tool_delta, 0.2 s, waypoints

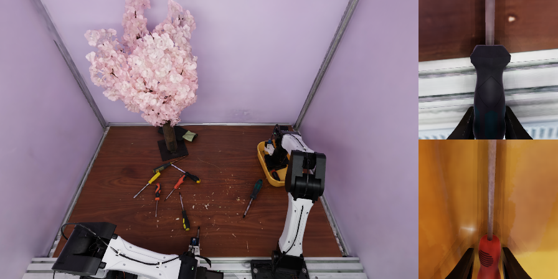R 309 842 551, -2 100 4, 99 2 17, 31. L -60 844 105, 2 99 14, 100 0 -9, 31. Camera 860, 0 75 66, 100 0 0

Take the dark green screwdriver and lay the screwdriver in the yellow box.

R503495448500501499499 L504498480500500500469
